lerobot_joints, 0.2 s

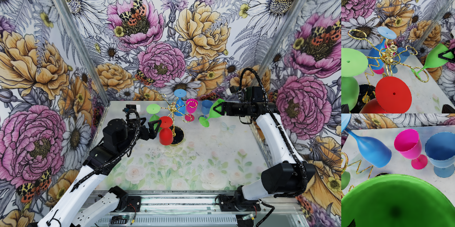R joints -1 87 92 -52 -33 1, 390 -218 307, 58 55 -61, 34 -84 -43, 78. L joints -29 49 61 -25 7 -23, 259 133 374, 79 -58 -23, -46 -79 41, 93. Camera -128 50 878, 65 0 -76, 0 -100 0
{"right_j1.pos": -1.1, "right_j2.pos": 87.2, "right_j3.pos": 91.7, "right_j4.pos": -52.4, "right_j5.pos": -33.4, "right_j6.pos": 1.4, "right_grip.pos": 84, "left_j1.pos": -29.3, "left_j2.pos": 49.3, "left_j3.pos": 60.7, "left_j4.pos": -25.0, "left_j5.pos": 6.6, "left_j6.pos": -23.2, "left_grip.pos": 99}

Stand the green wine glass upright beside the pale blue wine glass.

{"right_j1.pos": 2.9, "right_j2.pos": 90.1, "right_j3.pos": 87.6, "right_j4.pos": -47.7, "right_j5.pos": -25.3, "right_j6.pos": -2.1, "right_grip.pos": 40, "left_j1.pos": -30.6, "left_j2.pos": 49.6, "left_j3.pos": 60.4, "left_j4.pos": -28.6, "left_j5.pos": 4.6, "left_j6.pos": -13.8, "left_grip.pos": 100}
